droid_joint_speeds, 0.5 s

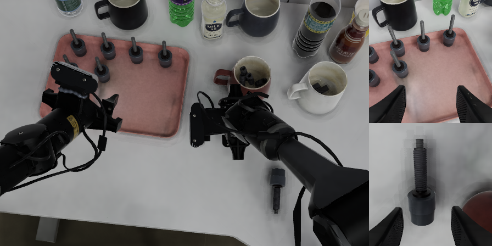R joints 34 113 -69 -16 37 -52, 351 -85 55, 28 4 -96, 95 15 28, 45. L joints -27 78 -38 60 11 -67, 339 169 165, 71 -21 -67, -29 -96 0, 49. Camera 21 -26 950, 34 4 -94, 12 -99 0

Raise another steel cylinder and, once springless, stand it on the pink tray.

[-0.01, 0.15, 0.05, -0.08, -0.19, 0.08, 0.57, 0.00, 0.00, 0.00, 0.00, 0.00, 0.00, 0.50]
